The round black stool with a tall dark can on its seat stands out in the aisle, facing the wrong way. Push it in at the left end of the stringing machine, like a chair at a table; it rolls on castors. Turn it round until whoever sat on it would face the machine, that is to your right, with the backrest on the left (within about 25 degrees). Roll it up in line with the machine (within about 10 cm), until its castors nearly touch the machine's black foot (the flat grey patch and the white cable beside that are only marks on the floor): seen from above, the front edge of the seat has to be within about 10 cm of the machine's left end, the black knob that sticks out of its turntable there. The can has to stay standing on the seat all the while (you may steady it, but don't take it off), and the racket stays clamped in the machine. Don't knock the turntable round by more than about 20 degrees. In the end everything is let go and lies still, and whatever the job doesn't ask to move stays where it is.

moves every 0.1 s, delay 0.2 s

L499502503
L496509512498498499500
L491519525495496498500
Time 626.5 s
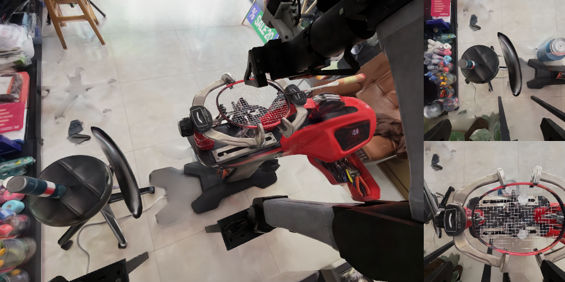C561 R543568329486589543594498535092 L416564280483587546594500534092

L487533541493494497500
L485546554491491498500
L487557563490488500500
L491571568489486502500
L497584569489484504500
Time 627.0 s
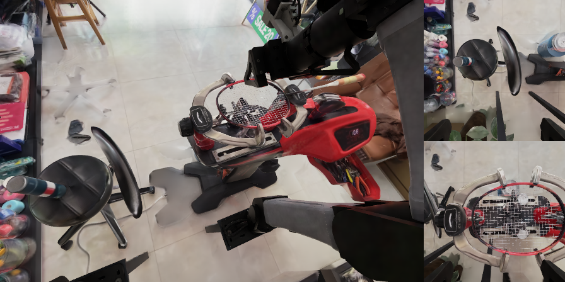C561 R543568329486589543594498535092 L413576293487592536593499537092

L503595566489483506500
L511603561490482509500
L518609552491482512500
L524612540493483515500
L526610527495484517500
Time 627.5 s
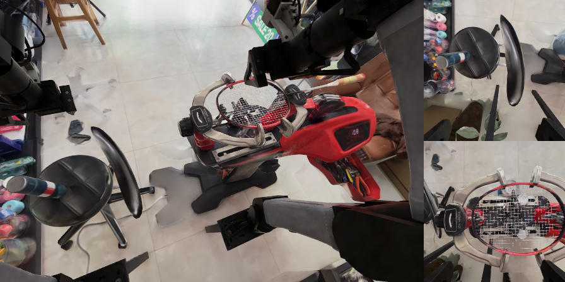C561 R543568329486589543594498535092 L418614320481597514587510548092

L526604515497485518500
L523595505499486518500
L519584497500488517500
L514570490501490516500
L508553488501492514500
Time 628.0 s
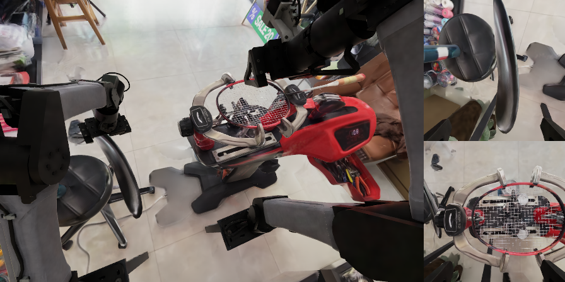C561 R543568329486589543594498535092 L433659329465594501578529556092

L502534489501494512500
L497516492501495509500
L494507493500496507500
L493504491498498506500
L494504489496499505500
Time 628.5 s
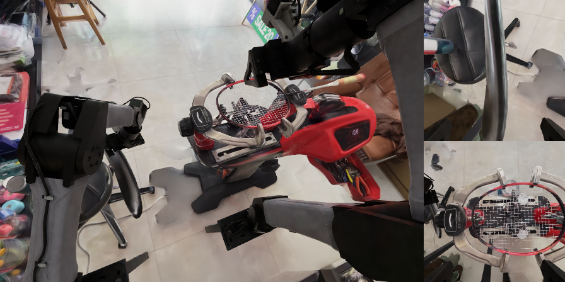C561 R543568329486589543594498535092 L438676328456590501571534562092

L494505488496499505500
L494505488495499504500
L495505488495499504500
L497505488495500503500
L498502490496500502500
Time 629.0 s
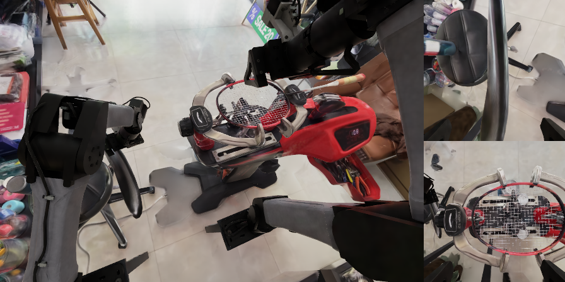C561 R543568329486589543594498535092 L437676328453588502569535564092

L500500493497500501500
L501499495
L501500497
hold
hold
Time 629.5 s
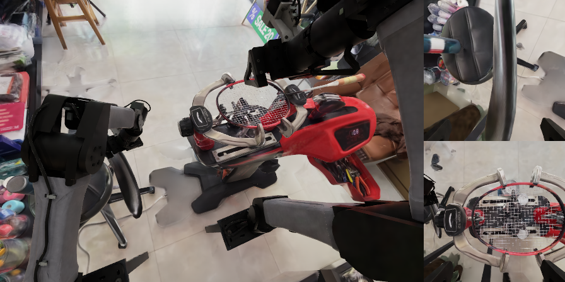C561 R543568329486589543594498535092 L436677326451587499568539563092

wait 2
L498508501
L495516501
L490528502
L487533505
L489525511504501499500
L487518516506501499495
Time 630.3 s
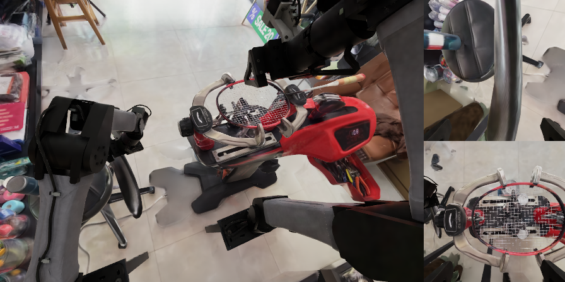C561 R543568329486589543594498535092 L436683322451587495567542561092

L487513521507501499495
L488514521507501499490
L488513519506501499491
L489510518506501499495
L490507520506501499490
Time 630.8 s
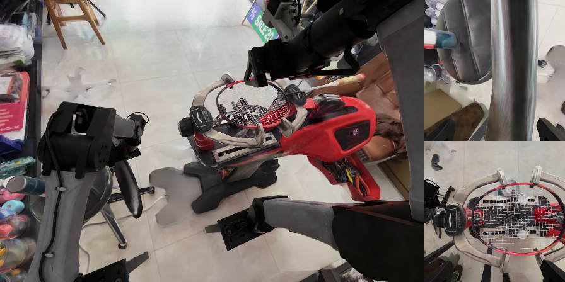C561 R543568329486589543594498535092 L433692321451587493567542560083

L491506521507501499495
L491506520507501499494
L491506518506501500500
L491505517506501500500
L492503517505501500490
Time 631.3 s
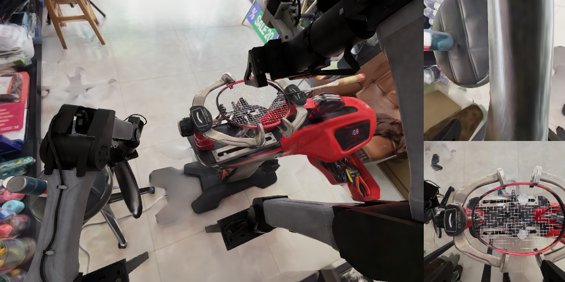C561 R543568329486589543594498535092 L431695321451587494568542561071

L492500518506500500495
L493498518506500500490
L493498518506500500490
L493498517506500500490
L493498517506500500490
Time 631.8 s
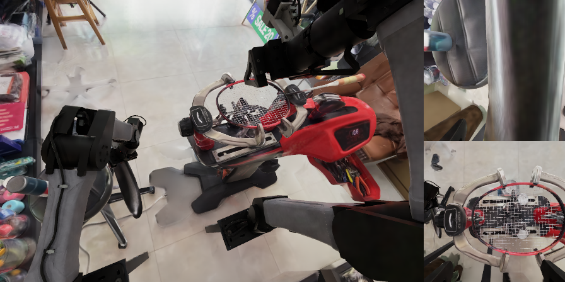C561 R543568329486589543594498535092 L431697321451587494568542560058

L494498515505501500490
L497499510503501500490
L498499505501501500490
L499499501500500500490
L498499499500500500490
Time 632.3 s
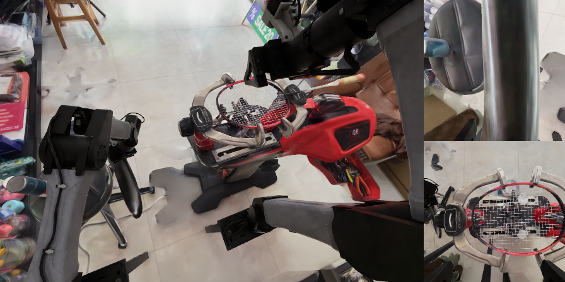C561 R543568329486589543594498535092 L429697325452588499568538562039

L497498499499500501490
L497498499499500501495
L498498499499500501495
L498498499499500501495
L498498499499500501505
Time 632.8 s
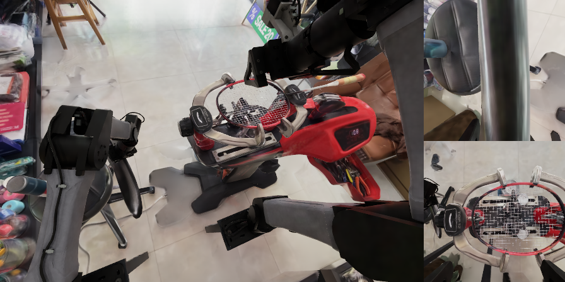C561 R543568329486589543594498535092 L430697326452588499569538562034

L498498499
L498499499
L498498499
L498498499
L498499499
L498499499
L498499499
L498499499
L498499499
L498499499
L498499499
L498499499
L498499499
L498499499
L499499499
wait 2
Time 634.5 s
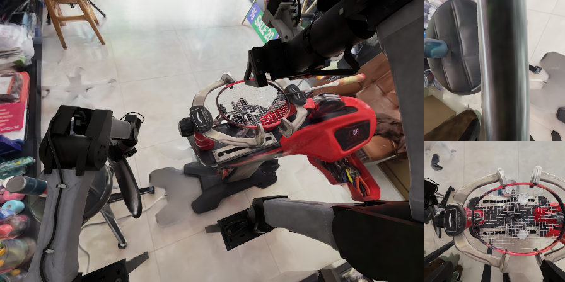C561 R543568329486589543594498535092 L429697326452588499569538562034

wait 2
L501499499500503500490
L500500499500507500490
L501502497500512501490
L503502496500516500490
L508502494500521499490
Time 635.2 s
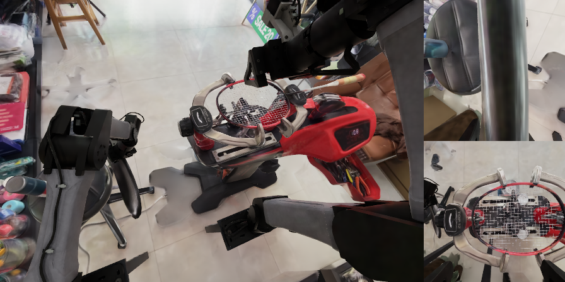C561 R543568329486589543594498535092 L429697325451587499569539562034

L512503495499525497490
L517505496499528496490
L522506499499532494490
L528506499500532492490
L534503498500532491490
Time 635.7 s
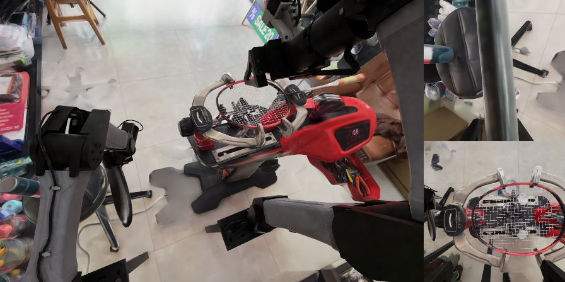C561 R543568329486589543594498535092 L425697319446584505573545551033

L539501496500533489490
L543500495500534489490
L544501494500537488490
L544502495500539488490
L543501495500541487490
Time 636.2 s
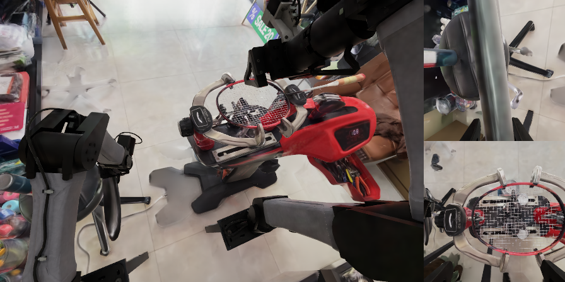C561 R543568329486589543594498535092 L425697309445582514580548535033

L541502496500543487490
L538503497500544487490
L535504498501546486490
L532505499501547485490
L530506500501548485490
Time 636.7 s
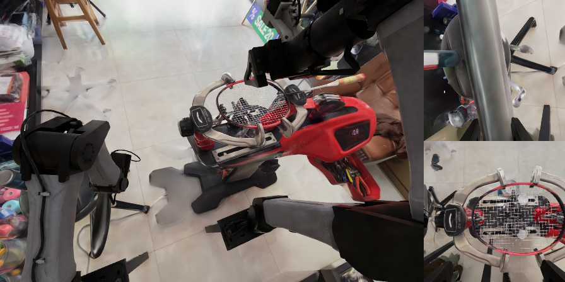C561 R543568329486589543594498535092 L426697297448582523585551513033

L529508501501550485490
L530509499501551485490
L530510497501553485490
L529511495501555485490
L530510492500556485490
